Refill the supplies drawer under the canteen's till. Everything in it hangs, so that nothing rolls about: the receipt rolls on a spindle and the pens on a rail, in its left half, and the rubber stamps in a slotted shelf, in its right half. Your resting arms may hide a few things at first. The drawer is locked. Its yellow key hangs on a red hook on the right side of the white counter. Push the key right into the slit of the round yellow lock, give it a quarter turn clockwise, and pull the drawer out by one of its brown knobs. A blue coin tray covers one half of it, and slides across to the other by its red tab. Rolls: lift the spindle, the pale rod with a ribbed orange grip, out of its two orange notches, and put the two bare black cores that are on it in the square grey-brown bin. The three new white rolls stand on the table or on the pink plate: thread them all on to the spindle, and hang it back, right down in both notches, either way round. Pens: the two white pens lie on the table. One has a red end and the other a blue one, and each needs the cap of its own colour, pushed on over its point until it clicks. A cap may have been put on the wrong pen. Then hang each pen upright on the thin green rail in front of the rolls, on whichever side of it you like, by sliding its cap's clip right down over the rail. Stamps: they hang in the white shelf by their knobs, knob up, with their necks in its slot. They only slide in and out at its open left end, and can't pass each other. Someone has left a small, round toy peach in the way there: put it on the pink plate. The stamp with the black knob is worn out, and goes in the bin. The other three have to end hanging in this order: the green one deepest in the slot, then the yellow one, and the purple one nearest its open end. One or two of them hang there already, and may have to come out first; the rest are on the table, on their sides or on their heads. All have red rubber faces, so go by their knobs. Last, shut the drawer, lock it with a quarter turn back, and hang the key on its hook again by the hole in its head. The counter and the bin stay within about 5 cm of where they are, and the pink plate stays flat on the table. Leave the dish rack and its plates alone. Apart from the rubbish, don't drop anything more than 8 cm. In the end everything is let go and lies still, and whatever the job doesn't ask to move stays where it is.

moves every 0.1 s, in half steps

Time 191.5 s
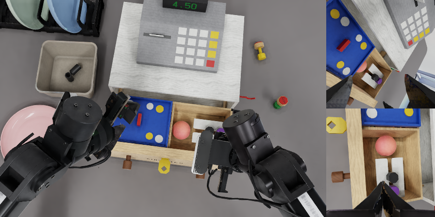C574 R533680280471590532518472594000 L488662292548573549550431553062

R582504466495504484500 L518526503484486503500
R590504459493504484500 L524528507482482503500
R606498452495506484500 L532538504476480503500
R580502462493504486500 L516528503482484503500
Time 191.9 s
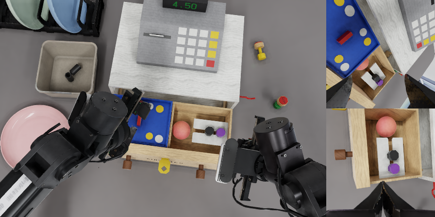C574 R544678277472590533519471594000 L494667292544578544546438564062

R551510471491504486500 L524534503478480503500
R533514478491504488500 L538546506472476503500
R533512480491504486500 L548562506464472504500
R533512480493506486500 L548566502462472504500
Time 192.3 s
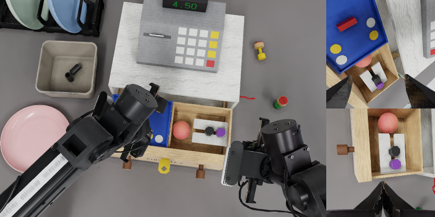C574 R545678275472591532518472594000 L502675294538586535538451579062

R533510482493506486500 L526542501476480503500
R527508487495506490500 L526544499474480505500
R518506491496502494500 L534548500470476504500
R510502495 L526546497476482505500
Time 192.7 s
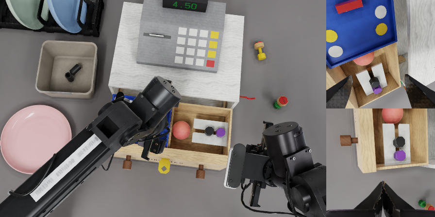C574 R549680273477593530518474595000 L509682294534591526528464589062

R504502498 L520546493476484505500
L522538499476482503500
L524548497474482505500
L510536491482488505500
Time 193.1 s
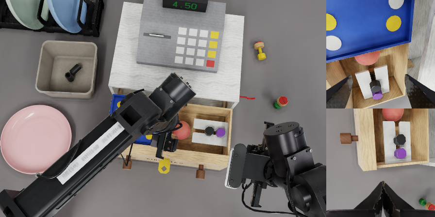C574 R549680273477593530518474595000 L514689295531594517521476595062

L506528494484490505500
L506526496486490505500
L506534496484490505500
L502530494486490505500
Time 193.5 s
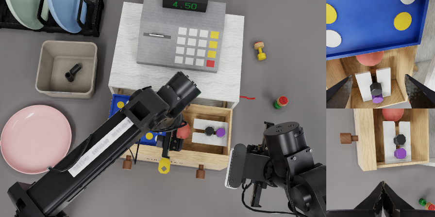C574 R549680273477593530518474595000 L517692295530595512517482597062

L502524496488490505500
L502524496488492505500
L502526496488492505500
L502526494488492507500
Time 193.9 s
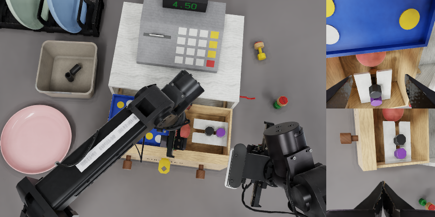C574 R549680273478593530518474595000 L518694295530595509513487598062

L498520494490494507500
L494516494494496504500
L494512492494496504500
L494508494496496504500
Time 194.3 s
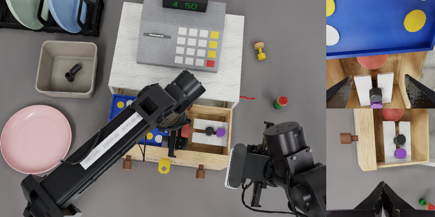C574 R549680273478593530518474595000 L519696295529595507512489599062

L494506496
L494510494496498504500
L494508496
L496506498
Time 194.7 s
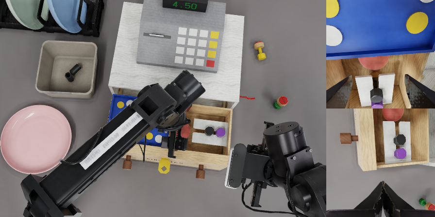C574 R549680273478593530518474595000 L518696294528596506512490599062

L498504500
hold
hold
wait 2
L500520500494500506500
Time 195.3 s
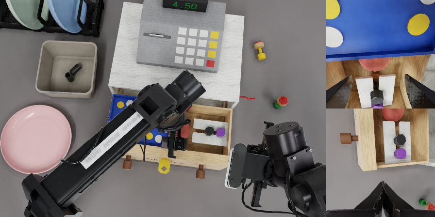C574 R549680273478593530518474595000 L518697294527596506511491599062

L502534500491500513500
L500538496491500513500
L498530494493500510500
L500520496496500506500
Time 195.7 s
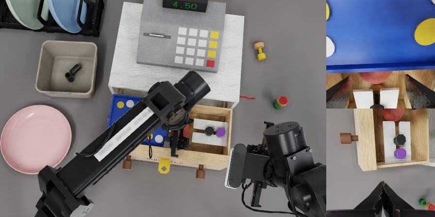C574 R549680273478593530518474595000 L518703294521598501512496599062

L500520498496500504500
L500520498496500504500
L500518498
L500516498496500504500
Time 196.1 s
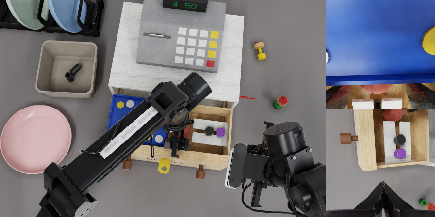C574 R549680273477593530518474595000 L518706294519598499512498599062

L502516500
L500514498
L500508498498500502460
L500502500498500500460
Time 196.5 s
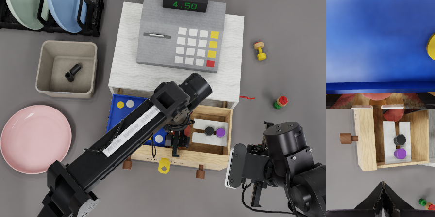C574 R549680273477593530518474595000 L518708294517598498512500599047

L500500498498500500460
L500500496498500500460
L500502498498500500460
L500502498498500500460
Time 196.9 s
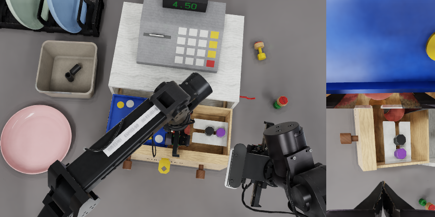C574 R549680273477593530518474595000 L518708294517598498512500599043

hold
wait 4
L500456500509500489490
L500410500519500479490
L490380503527498475490
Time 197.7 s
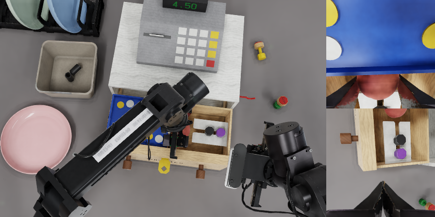C574 R549680273477593530518474595000 L518699293524597503511494599043

L476380507527498475490
L450422507517496489490
L434454505510494499490
L428468502506496506490
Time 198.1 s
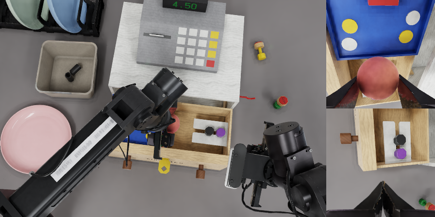C574 R549680273477593530518474595000 L508686293530595511507486599043

L454478502506498504490
L452484502506498504490
L438490499504498506490
L422486502506496506490
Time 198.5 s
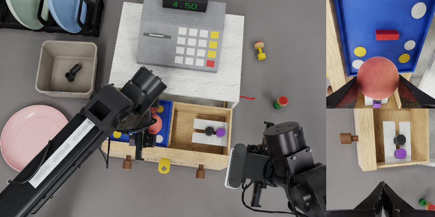C574 R549680273477593530518474595000 L497685293526596512505486599043

L448486505506498504490
L450492503506498504490
L438498499506498504490
L422496502506496506490
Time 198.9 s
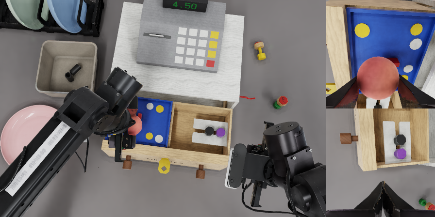C574 R549680273477593530518474595000 L485685292523597513502486599043

L452492506508500504490
L452498504508500504490
L440502501506498506490
L424502504506496506490
